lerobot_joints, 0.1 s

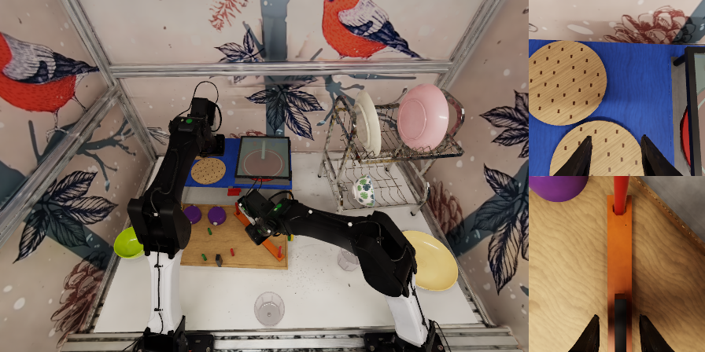R joints 52 124 95 -37 5 9, 325 88 60, 31 27 -91, 66 -75 1, 33. L joints -9 130 138 -64 -4 -6, 554 237 222, 55 0 -83, -2 -100 -1, 44. Camera -48 61 797, 64 0 -77, -1 -100 -1
{"right_j1.pos": 52.2, "right_j2.pos": 123.7, "right_j3.pos": 95.0, "right_j4.pos": -37.0, "right_j5.pos": 5.1, "right_j6.pos": 8.7, "right_grip.pos": 36, "left_j1.pos": -8.5, "left_j2.pos": 129.8, "left_j3.pos": 138.2, "left_j4.pos": -64.3, "left_j5.pos": -3.6, "left_j6.pos": -5.9, "left_grip.pos": 48}

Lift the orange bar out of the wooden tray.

{"right_j1.pos": 52.2, "right_j2.pos": 124.0, "right_j3.pos": 94.2, "right_j4.pos": -35.9, "right_j5.pos": 5.0, "right_j6.pos": 8.8, "right_grip.pos": 36, "left_j1.pos": -8.5, "left_j2.pos": 129.8, "left_j3.pos": 138.2, "left_j4.pos": -64.3, "left_j5.pos": -3.6, "left_j6.pos": -5.9, "left_grip.pos": 49}
